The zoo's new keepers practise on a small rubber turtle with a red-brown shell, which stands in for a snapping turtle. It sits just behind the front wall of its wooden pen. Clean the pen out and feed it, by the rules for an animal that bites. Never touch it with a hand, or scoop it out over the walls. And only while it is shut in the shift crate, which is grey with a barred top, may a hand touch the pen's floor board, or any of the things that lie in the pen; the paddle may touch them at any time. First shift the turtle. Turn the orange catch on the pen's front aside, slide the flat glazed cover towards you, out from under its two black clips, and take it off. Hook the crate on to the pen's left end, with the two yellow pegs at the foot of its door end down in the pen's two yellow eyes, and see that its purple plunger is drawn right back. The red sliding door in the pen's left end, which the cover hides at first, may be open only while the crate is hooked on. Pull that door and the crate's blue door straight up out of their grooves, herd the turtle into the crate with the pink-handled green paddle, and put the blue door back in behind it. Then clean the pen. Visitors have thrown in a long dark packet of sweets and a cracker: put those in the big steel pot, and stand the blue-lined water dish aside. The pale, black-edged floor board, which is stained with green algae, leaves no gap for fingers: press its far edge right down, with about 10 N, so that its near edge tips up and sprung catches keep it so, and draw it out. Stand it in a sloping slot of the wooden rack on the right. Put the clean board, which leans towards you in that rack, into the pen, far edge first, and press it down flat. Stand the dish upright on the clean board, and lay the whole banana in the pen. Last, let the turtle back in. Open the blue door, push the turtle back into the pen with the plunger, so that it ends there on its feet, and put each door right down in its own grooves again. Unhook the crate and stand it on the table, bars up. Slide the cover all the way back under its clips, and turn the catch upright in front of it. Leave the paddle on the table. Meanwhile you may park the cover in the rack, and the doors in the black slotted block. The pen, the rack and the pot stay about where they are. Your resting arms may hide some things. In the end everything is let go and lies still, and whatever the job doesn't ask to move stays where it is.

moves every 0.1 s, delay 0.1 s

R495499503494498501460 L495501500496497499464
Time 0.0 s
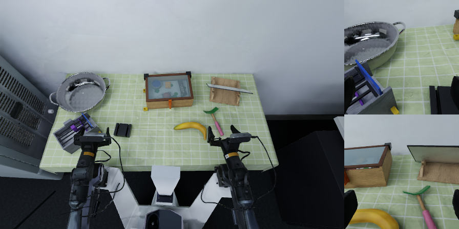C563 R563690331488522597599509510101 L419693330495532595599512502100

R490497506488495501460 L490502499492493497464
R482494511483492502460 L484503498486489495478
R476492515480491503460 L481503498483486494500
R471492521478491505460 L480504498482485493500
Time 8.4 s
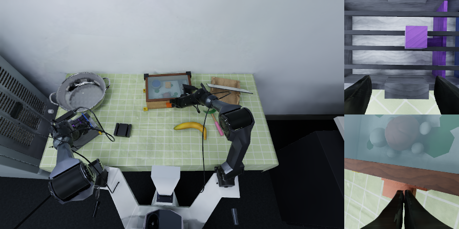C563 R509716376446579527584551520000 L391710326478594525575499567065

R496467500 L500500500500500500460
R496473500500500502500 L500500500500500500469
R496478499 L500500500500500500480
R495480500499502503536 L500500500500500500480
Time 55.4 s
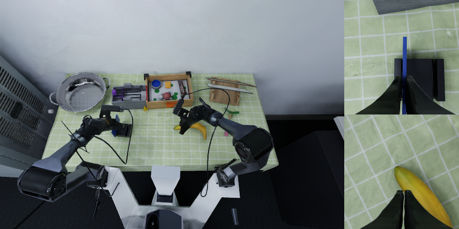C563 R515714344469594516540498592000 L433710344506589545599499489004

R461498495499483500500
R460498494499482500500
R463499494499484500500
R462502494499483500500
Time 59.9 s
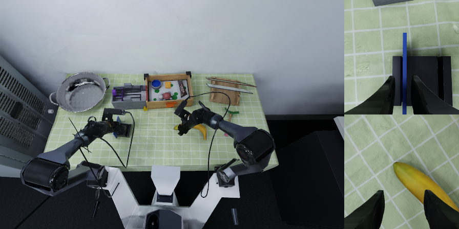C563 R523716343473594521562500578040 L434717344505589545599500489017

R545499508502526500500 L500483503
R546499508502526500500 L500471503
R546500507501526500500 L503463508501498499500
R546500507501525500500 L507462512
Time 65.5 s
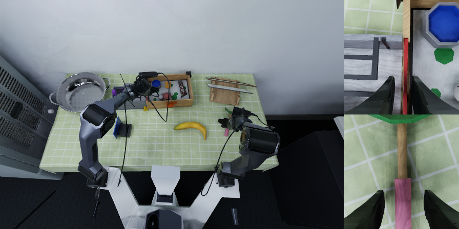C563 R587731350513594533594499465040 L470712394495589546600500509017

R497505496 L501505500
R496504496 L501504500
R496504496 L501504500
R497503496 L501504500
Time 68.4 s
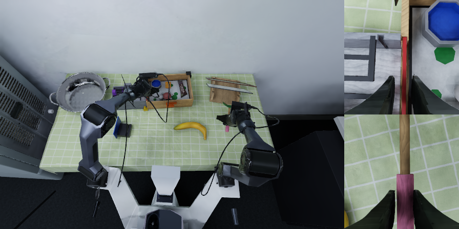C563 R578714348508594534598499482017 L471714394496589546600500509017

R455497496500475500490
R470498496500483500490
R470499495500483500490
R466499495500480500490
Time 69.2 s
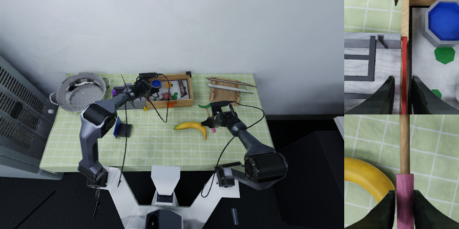C563 R555714346493594534597499525017 L471714394496589546600500509017

R470498498501482500490
R464498499501480500490
R472498501501484500490
R469497501501483500490 L500500500500500499482
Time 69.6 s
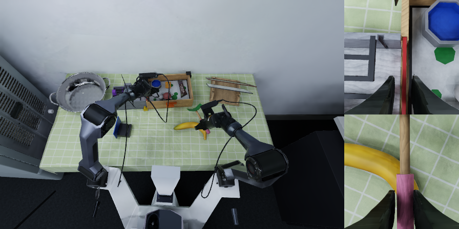C563 R545714344486594531589499545017 L471714394496589546600500509017

R464497501501481500490 L500500500500500499482
R471497502501484500490 L500500500500500500494
R468497501501483500490
R463497500501480501490
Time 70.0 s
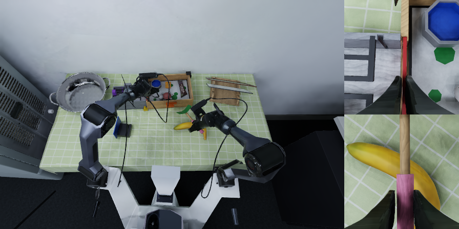C563 R536714344481594528580499559017 L471714394496589546600500509003

R470497500501484501490
R468497500501483501490
R463497499501480500490
R471497500501484500490
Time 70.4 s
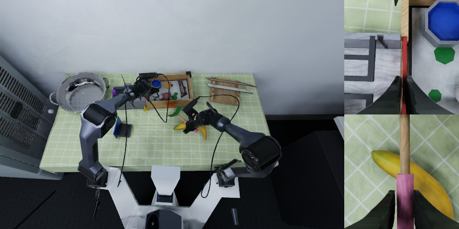C563 R525714343475594524567499575017 L471714394496589546600500508003

R468497498501482500490 L500485499
R464498497500480500490 L499471499
R471498498500484500490 L499473499
R470498497500483500490 L500463499
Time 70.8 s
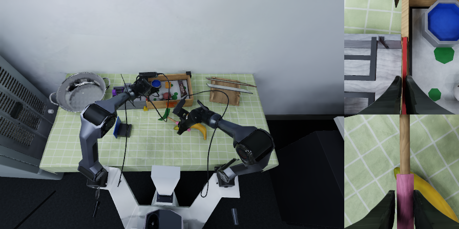C563 R515714343471594519550498586017 L471710394496589545600501508003

R466498496500481500490 L499456499
R472498498500484500490 L499461499
R467498496500482500490 L499464498
R463498496500479500490 L500468497
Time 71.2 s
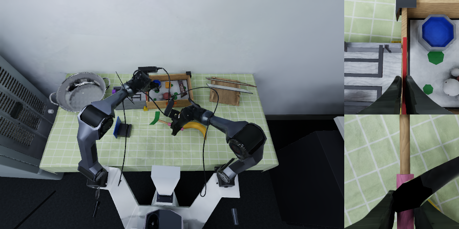C563 R506715342468594513534498594017 L471701394496589545600501508003

R471498497500484500490 L500475498
R470500496499483500490 L500478492
R468504495499481500490 L501480487
R471516496500483500490 L499482476
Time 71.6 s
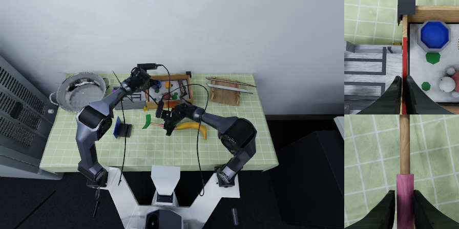C563 R496716342467594506515499599017 L471695392496589545600501508003

R478526496500487501490 L500484466
R488532498500493501490 L497489458
R492533502501497501490 L494492456
R496527502 L494494463
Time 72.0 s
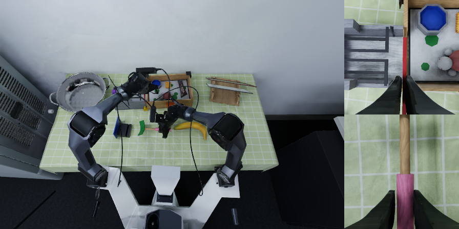C563 R491726341467594502504500600017 L470693379496590544600501508003

R497519502 L492495466502501499497
R497512501 L490496465502502499497
R497510501 L488497462502502499497
R498507501 L491496473503501499497
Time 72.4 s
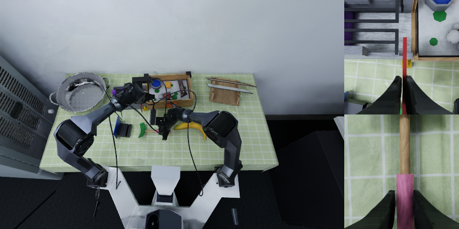C563 R490732341467594502504499600017 L466694367496590543600501507003

R499503500 L487499475503503499497
R499502500 L482502474503504499497
L477504469502506499497
L483502478502505499497
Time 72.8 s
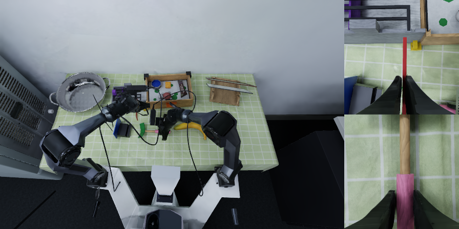C563 R490732341466594502504499600017 L460696357498590544600500504003

L481504480502506499497
L478507479502507499497
L473510475502508499497
L481507482501505499497
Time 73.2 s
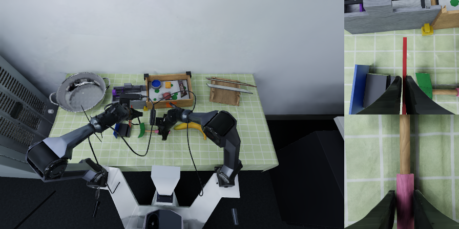C563 R490732341466594503504499600017 L453699349501589545600501495003

L486513487501504499497
L489518491502503498497
L490521491502503498497
L492517493502503498497
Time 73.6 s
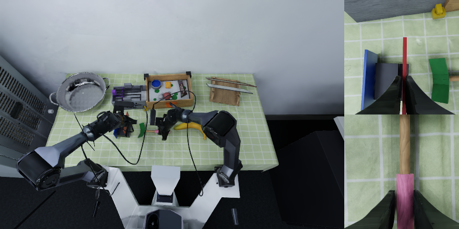C563 R490732341466594503504499600017 L448706344503590544600501491003

L496513497502502498497
L499510500
L501509502
L501508503
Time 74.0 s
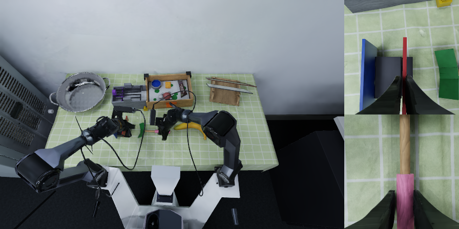C563 R490732341466594503504499600017 L447710342506589545599499489003

L500508503
L499509502
L499509502
L499509502
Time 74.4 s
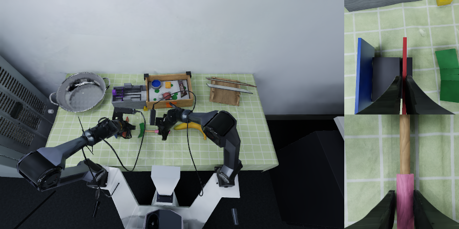C563 R490732341466594503504499600017 L447713342506589545599499489003

L499506502
L499503502
L499501502
hold
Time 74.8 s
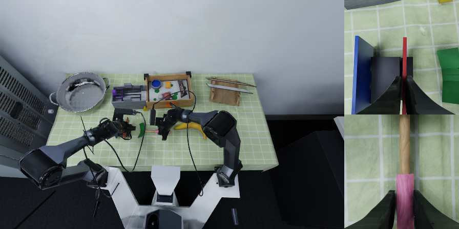C563 R490732341466594503504499600017 L447714343506589545599499489003

hold
hold
hold
hold
hold
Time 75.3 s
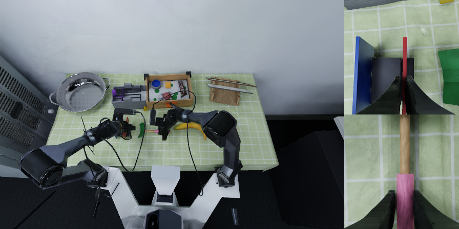C563 R490732341466594503504499600017 L447715343506589546599499489003

hold
R500500499500500500520
R501499499499500500520
R500498500500500500516
R501496501
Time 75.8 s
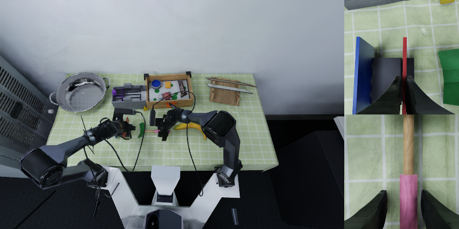C563 R489733340466594502503499600035 L446715343505589546599499489003

R501481501
R501466502
R501467503
R501459504501502502500
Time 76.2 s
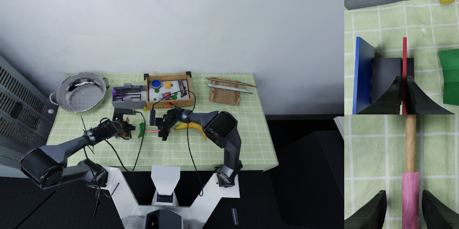C563 R490729340467595501503500600035 L446715343505589546599499489003

R503454505502503502500
R512451507502509503500
R521452509503513503500
R532462512504519504500
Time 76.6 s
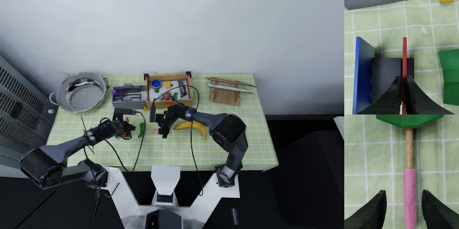C563 R492717340466594503508500600035 L446715343505589546599499489003

R540472512504523504500
R544478512504525504500
R543478515505526505500
R543476517506527506500
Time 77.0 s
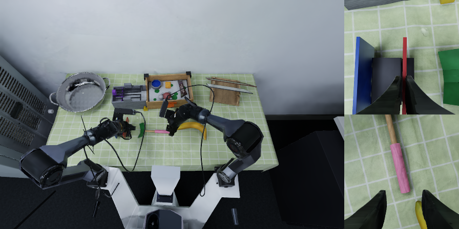C563 R506711341466593513532499595035 L446715343505589546599499489003

R543476517506527506500
R543477516506527506500
R543477515506527505500
R544477515506526505500
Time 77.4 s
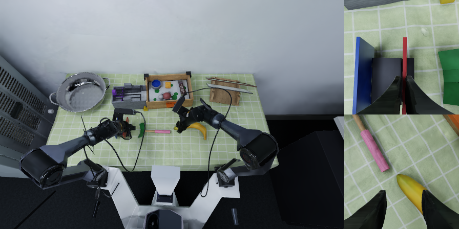C563 R519707344468591525558497582035 L446715343505589546599499489003

R544477515506526505500
R544478515506526505500
R545478514506527504500
R545479513506527504500 L500505501
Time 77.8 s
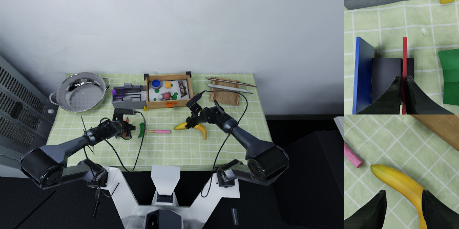C563 R533702348474589537578497562035 L446715343505589546599499489003

R544479511506525504500 L500509501
R532484507505518503500 L500508501
R528485506504516503500 L499509499
R526486505503514502500 L499509499
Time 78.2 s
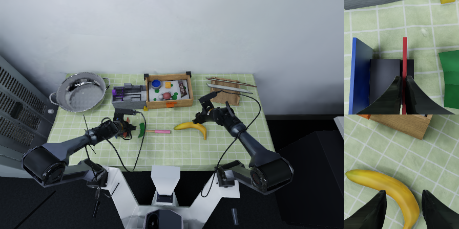C563 R543699350480587545590498544035 L447717344506589546599499489003

R526486505503514502500 L499509499
R523486504503512501500 L499508499
R517488504504509501500 L499506498
R514488503504508501500 L499506498
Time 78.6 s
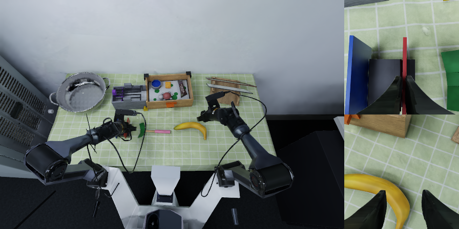C563 R549697351485587547595499533035 L447719344506589546599499489003

R513488503504507501500 L499506498
R514488504503507501500 L499506498
R514489504503507501500 L499506498
R514488503503507501500 L499507498
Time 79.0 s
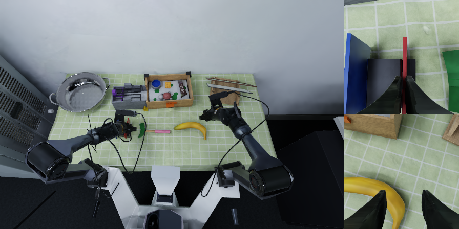C563 R553697352487586549596499527035 L447720344506589546599499489003

R512487503504507501500 L499507498
R510488503504505501500 L499505498
R507489503503504501500 L499503498
R506489502503503500500 L499502498
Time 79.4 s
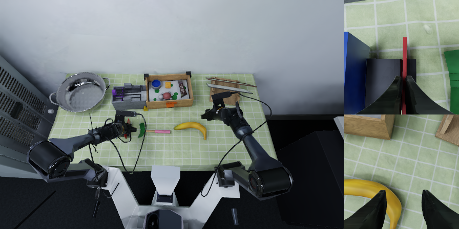C563 R555696352489586549597500523035 L447721344506588546599499489003

R504489502503502500500 L499502498
R504489502503502500500 L499502498
R504489502504502500500 L499502498
R503491502503502500500 L499502498
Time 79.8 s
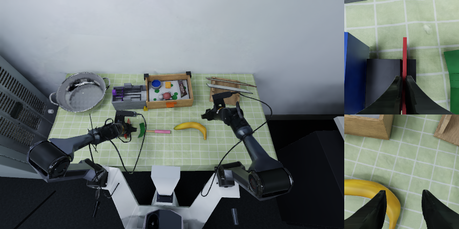C563 R555695352489586550598499522035 L447721344506588546599499489003

R502494502 L499502498
R501496502 L499502498
R501498501 L499502498
L499502498
